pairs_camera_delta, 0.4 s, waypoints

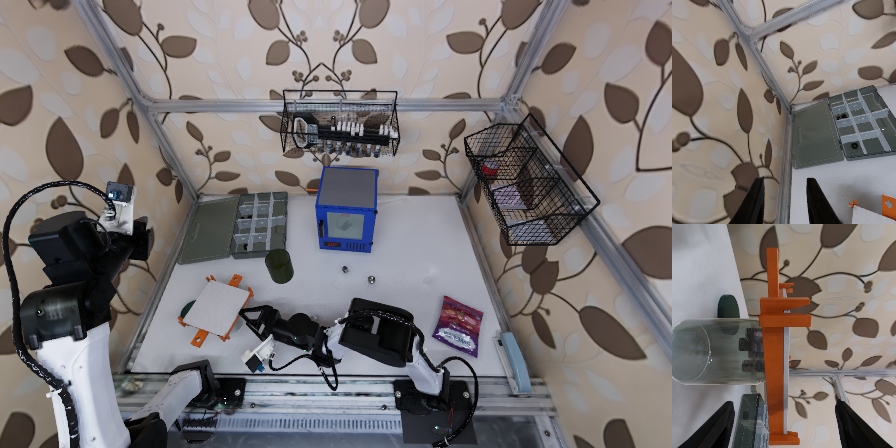R -243 259 788, -95 -24 22, -1 -65 -76, 72. L -417 -7 594, -22 -48 85, 93 17 34, 29. Camera 895, -2 -63 -78

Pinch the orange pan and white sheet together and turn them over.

R: position x=-25 y=-3 z=+10 rotation rx=-0.1 ry=+1.1 rz=+0.0 grip=-1 | L: position x=+0 y=+0 z=+0 rotation rx=+0.3 ry=+0.0 rz=-0.1 grip=+1
